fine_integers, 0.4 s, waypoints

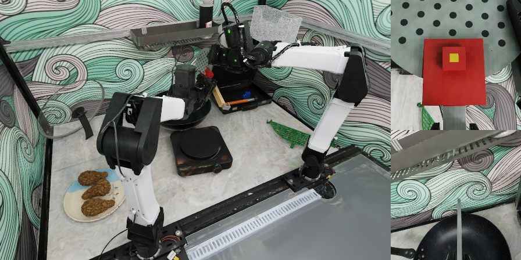R 425 -104 348, 95 8 -29, -3 -94 -34, 4. L 345 -72 275, 50 -85 -16, -27 -33 91, 22. Camera -291 292 665, 70 -32 -64, -42 -91 -1
42526,-10434,34848,-23109,3313,-16792,414,34501,-7235,27491,17743,1158,6897,2224

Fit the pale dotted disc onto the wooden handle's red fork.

42571,-10405,34952,-23060,3316,-16870,0,33942,-7057,27187,17717,1049,6811,0
